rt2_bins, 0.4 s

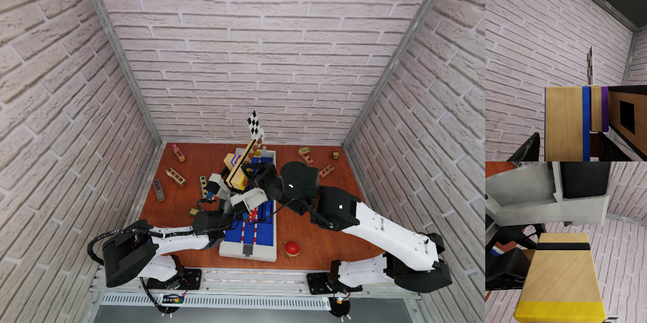R 212 42 439, 66 70 -26, 5 31 95, 31. L 262 75 387, 83 -19 53, -40 -86 31, 54. Camera -118 50 890, 63 1 -78, 2 -100 1

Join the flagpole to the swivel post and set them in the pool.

0 129 128 128 128 128 128 255 114 119 95 155 141 129 107
